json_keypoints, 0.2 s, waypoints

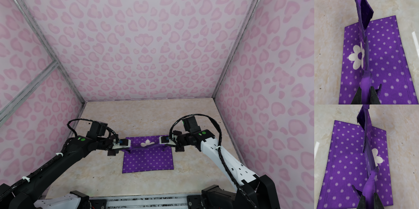R 254 -114 162, 19 72 -67, 95 3 30, 11. L 248 101 155, 16 -72 -67, -96 3 -27, 12. Camera -67 -64 832, 67 -1 -74, -3 -100 -2
{"right": {"points": [231.6, -200.9, 241.5, 238.9, -114.5, 157.0, 268.9, -113.7, 166.4]}, "left": {"points": [228.1, 187.6, 236.3, 232.6, 101.7, 151.2, 263.0, 100.7, 159.7]}}

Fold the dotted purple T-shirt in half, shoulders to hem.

{"right": {"points": [205.8, -199.9, 208.8, 222.7, -116.0, 124.1, 241.6, -115.5, 130.7]}, "left": {"points": [202.9, 186.2, 209.3, 219.5, 102.7, 124.1, 238.4, 102.3, 130.6]}}
